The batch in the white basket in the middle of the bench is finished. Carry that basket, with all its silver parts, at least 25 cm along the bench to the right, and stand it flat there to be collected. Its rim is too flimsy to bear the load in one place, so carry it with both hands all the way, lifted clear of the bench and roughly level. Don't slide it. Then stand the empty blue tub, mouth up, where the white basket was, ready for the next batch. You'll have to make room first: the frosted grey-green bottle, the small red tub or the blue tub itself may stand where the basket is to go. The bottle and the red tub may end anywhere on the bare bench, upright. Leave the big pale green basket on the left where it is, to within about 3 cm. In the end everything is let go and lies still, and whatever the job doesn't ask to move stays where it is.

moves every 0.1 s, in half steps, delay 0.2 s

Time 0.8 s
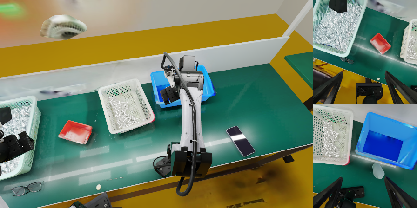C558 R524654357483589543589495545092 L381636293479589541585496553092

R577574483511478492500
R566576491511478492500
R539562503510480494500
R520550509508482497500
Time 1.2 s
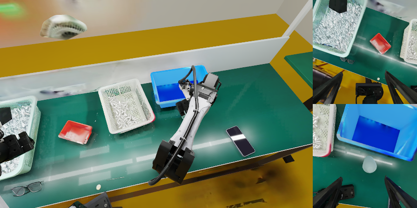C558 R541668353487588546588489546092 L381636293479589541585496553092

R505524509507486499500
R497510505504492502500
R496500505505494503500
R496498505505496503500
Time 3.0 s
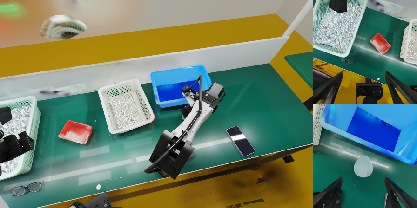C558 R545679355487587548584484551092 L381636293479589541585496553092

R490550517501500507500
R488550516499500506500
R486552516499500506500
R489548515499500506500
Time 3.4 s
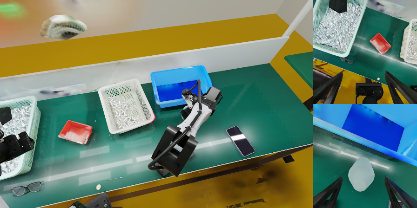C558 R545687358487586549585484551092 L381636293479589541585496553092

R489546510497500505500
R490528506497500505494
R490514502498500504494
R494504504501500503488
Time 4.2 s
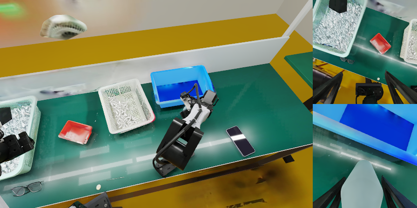C558 R545695359485586549585486551070 L381636293479589541585496553092

R492502503499500502488
R493502501499500502488
R495502502501500503488
R495502502501500503494
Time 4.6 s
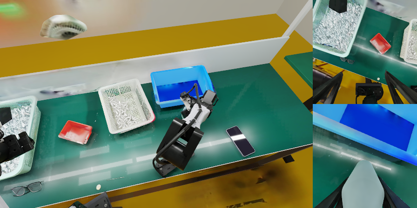C558 R544695360485586548585486551060 L381636293479589541585496553092

R495502502501500503494
R501460512508500497494
R509418522514500493504
R509398524515500492500
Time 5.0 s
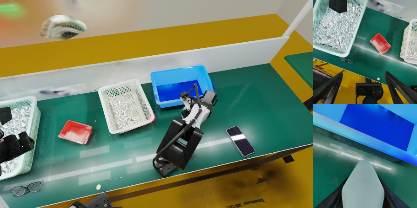C558 R544694359485587548585487551060 L381636293479589541585496553092

R513390528518500491500
R502444510505500498500
R493494497496500505500
R493504497
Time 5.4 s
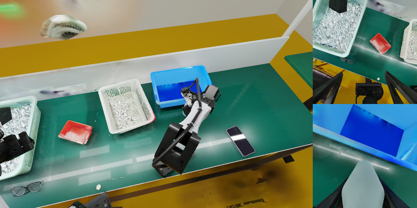C558 R545684360486585550585484550060 L381636293479589541585496553092

R496502500
R496498500
R496498500
R496496500
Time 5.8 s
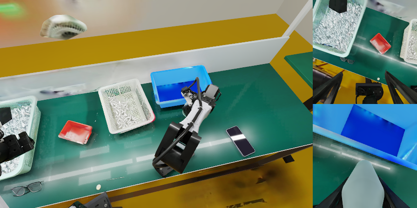C558 R544685360485586549585486550060 L381636293479589541585496553092

R496496500
R496496500
R496496500
R496496500
R496496500
R497496501
R499496502
R499496502
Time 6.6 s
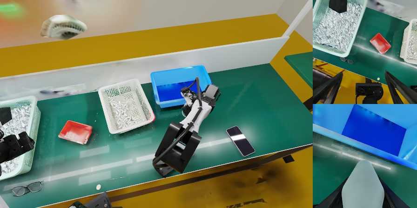C558 R544685360485587548585487550060 L381636293479589541585496553092

R513482495506502496500
R527470490510506494500
R548472469511510492500
R563478450510514494500
R583482431508518493500
R597484422508520493500
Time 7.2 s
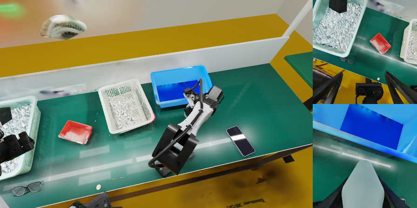C558 R552684352490587549591487540060 L381636293479589541585496553092

R602484415506518492500
R604482414507516490500
R591494428507510490500
R577508439508506488500
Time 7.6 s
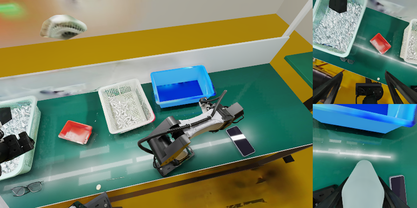C558 R566685338498587549596489524060 L381636293479589541585496553092

R541528464508500493500
R515542483506496496500
R499546497505494498500
R495546497504496502500
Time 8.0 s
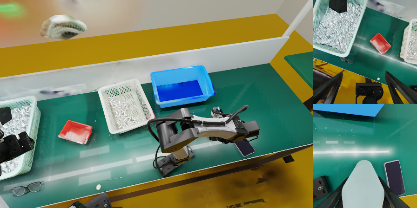C558 R575689330503587550597486519060 L381636293479589541585496553092

R500526500
R500512500
hold
hold
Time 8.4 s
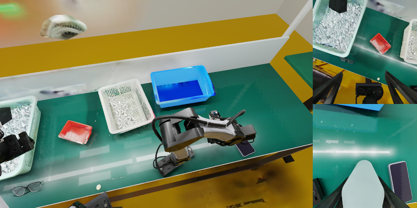C558 R574694330501587550597488520060 L381636293479589541585496553092

hold
hold
hold
hold
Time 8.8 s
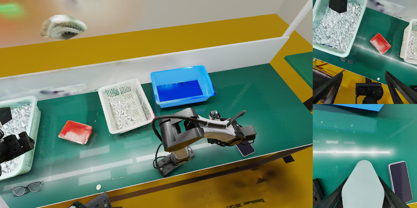C558 R574695329501586551597487520060 L381636293479589541585496553092

R500502500503498499533
R500502500503498499533
R499502497499500502517
hold
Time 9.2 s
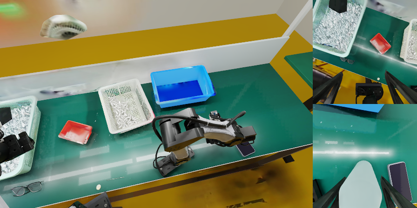C558 R574695330501585552597486521091 L381636293479589541585496553092

R500502496
R500500496
R509468491498502495500
R517434488499502488500
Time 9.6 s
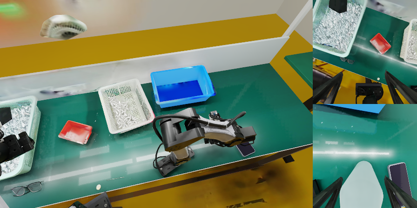C558 R574695330501585552597486521091 L381636293479589541585496553092

R516398476501500485500
R514378471500500482500
R502376477497506488500
R493376486495512491500
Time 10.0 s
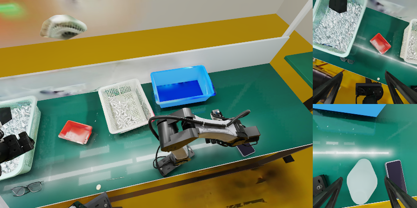C558 R573684327502585552597486519091 L381636293479589541585496553092

R477412516488536501500
R464450543481558511500
R452474564481578522500
R460482565481598526500
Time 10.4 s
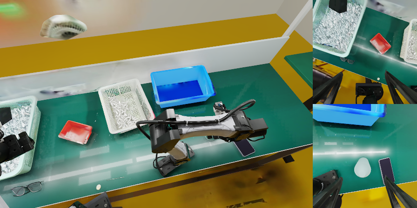C558 R568670330505587549598486513091 L381636293479589541585496553092

R465490565482610529496
R473492567485618526500
R478486574494620522491
R479484578501622516493
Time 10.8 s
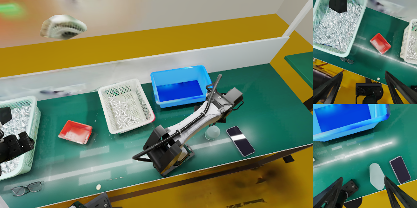C558 R558670344506593537598501481088 L381636293479589541585496553092

R479480578513622510488
R479476577522620506490
R483476574531616499488
R485474575537612496489
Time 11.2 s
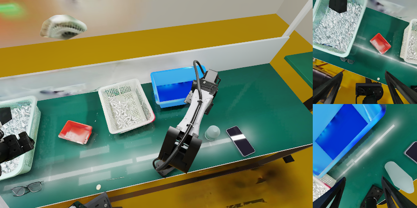C558 R550671358513594532578510438073 L381636293479589541585496553092

R488490567535606492488
R493504563533600491489
R506520547525582490491
R516528532519564489495
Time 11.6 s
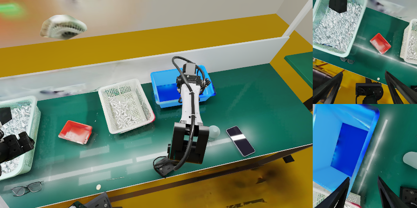C558 R542674370528589535544520412055 L381636293479589541585496553092

R521516512512544488500
R519506498505528489500
R517492497505516489500
R514490498503510488500
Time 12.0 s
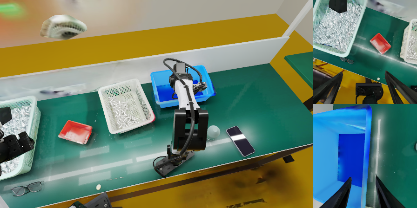C558 R543678374537587532522526406051 L381636293479589541585496553092

R512490497503508488500
R512490497501506487500
R512490499501506489500
R512490499502506490500
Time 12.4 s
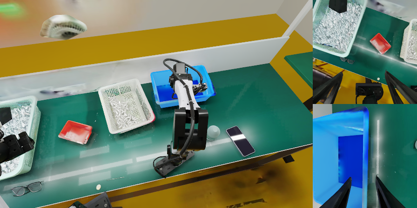C558 R543678374537587532520526406051 L381636293479589541585496553092

R512490499502506490500
R510490498502504490500
R510490498501504489500
R510490498501504489500
R510490498501504489500
R510490498501504489500
R517506501501504489500
R522522504501504489500
R522542506500504491500
R522550506497502492500
R522550506495502491500
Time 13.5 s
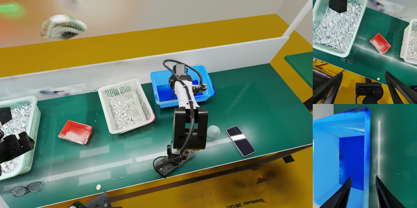C558 R544683377538586535520529406051 L381636293479589541585496553092

R522550506494502493500
R520546505494504493500
R521544503494504493500
R518526500497504492460
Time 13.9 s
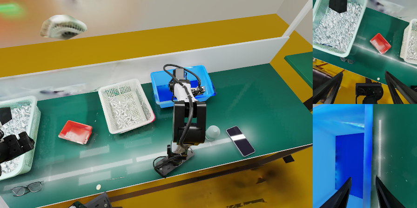C558 R544691379539586534520528406051 L381636293479589541585496553092

R518512495497502492460
R518500495499502493471
R518496495499502493488
R516496494496504494500
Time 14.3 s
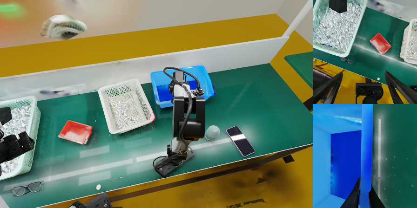C558 R545695380539586534521528406004 L381636293479589541585496553092

R516496494497504492500
R515494496499504493500
R517454501506504492497
R520412509515504492497
R521386503517504492497
R523368507521506492497
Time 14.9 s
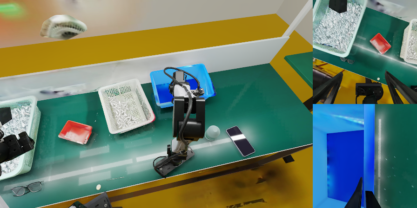C558 R545694377539587531521524405004 L381636293479589541585496553092

R523372508523506493497
R521386503521504492497
R517440497510504494497
R515482492500504496497
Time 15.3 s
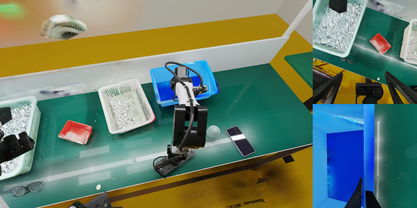C558 R546681375539586533521527406004 L381636293479589541585496553092

R515490496500504496497
R514488498500504496497
R513488500501504494497
R513486500503504495497
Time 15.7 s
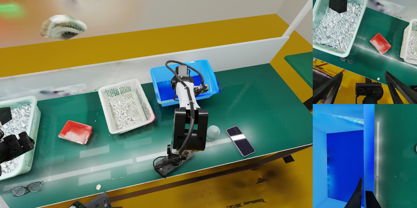C558 R546681374539586533521526406004 L381636293479589541585496553092

R513484500503504495497
R513484500503504495497
R513484501503504495497
R513484501503504495497
R513484500503504495497
R513484500503504495497
R513484501503504495497
R513484501503504495497
R513484500503504495497
R526466510510504494497
R538448518516506494497
R565454522514506493497
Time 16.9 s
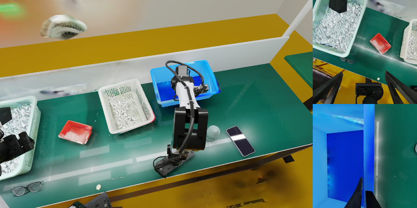C558 R546681374539586532521525406004 L381636293479589541585496553092

R583460526512504493497
R610460530511500492497
R626464528506498492497
R637464529506496492497
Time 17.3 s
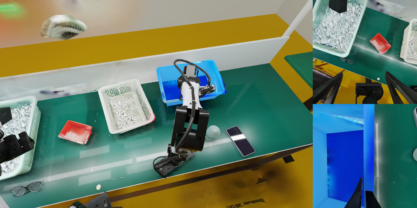C558 R561681375540586531517526405004 L381636293479589541585496553092

R639462533509492491497
R639460533509492491497
R640460531506490492497
R640460531508490493497
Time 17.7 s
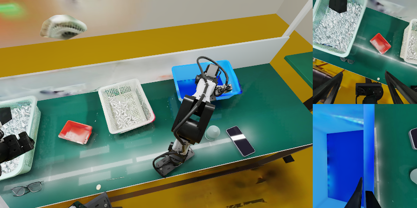C558 R580682376541586530515526405004 L381636293479589541585496553092

R642458532509492491497
R642458532509492491497
R643458530510492489497
R636462526509494491497
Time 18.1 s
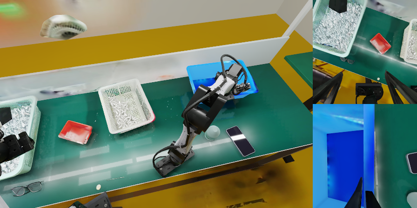C558 R603682379541586529516525404004 L381636293479589541585496553092

R629466521508494493497
R598488517507494494497
R570506515507494494497
R533522509504496497497
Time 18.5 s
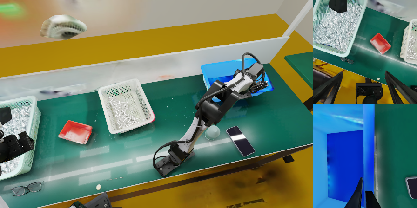C558 R624683381542586530516526405004 L381636293479589541585496553092

R515526509504496497497
R511520505506498496497
R506526501
R506528501
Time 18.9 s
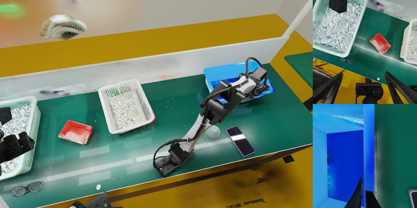C558 R626690381541586531519525405004 L381636293479589541585496553092

R508528502
R509514500
R507504499
R505502498
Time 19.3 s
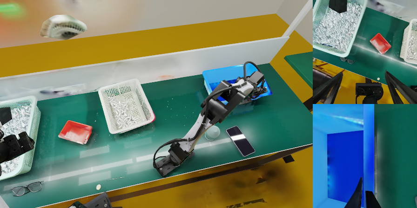C558 R626695382541585532519527406004 L381636293479589541585496553092

R505502498
R505502498
R505502498
R505502498
R505502498
R505502498
R505502498
R505502498
R505502498
R505502498
R505502498500502500540
R505502498500502500540
R501504494497502501531
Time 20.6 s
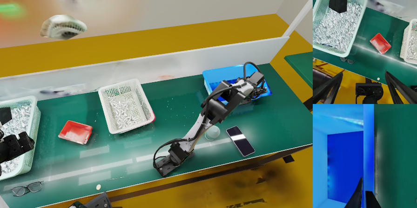C558 R627695382542585533520528406019 L381636293479589541585496553092

R501506494497502501508
R501506494
R499506493
R499506493
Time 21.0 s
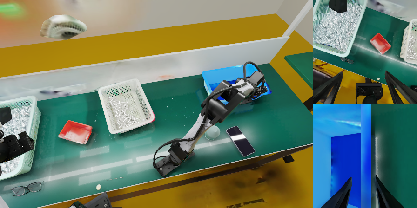C558 R627695382542584534520528406049 L381636293479589541585496553092

R499506493
R503464493501502498500
R507422490505502494500
R505386480505502494500
R507344477508502488500
R478336476509492486500 L505506503
R446356474503480488500 L510512507
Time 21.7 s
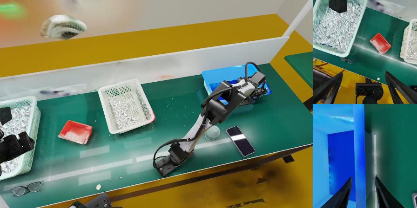C558 R626690378539587531517526405049 L381636293479589541585496553092

R397404485499462493500 L520518518503500499500
R362448497494446495500 L530516530506502501500
R336478505489436499500 L541520544509502500493
R325482515489428499500 L550526553512500499493
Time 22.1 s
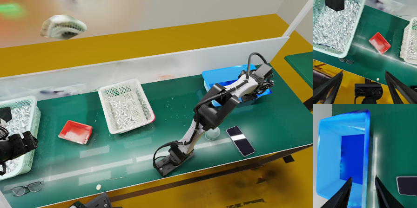C558 R615674374538585537530527408049 L383640297481589541586494551092

R329478512492428498500 L556536564511498496491
R331476511495430497500 L561542568511496496495
R332478509495430497500 L559550572509496495493
R331482507494430499500 L558558574505494494495
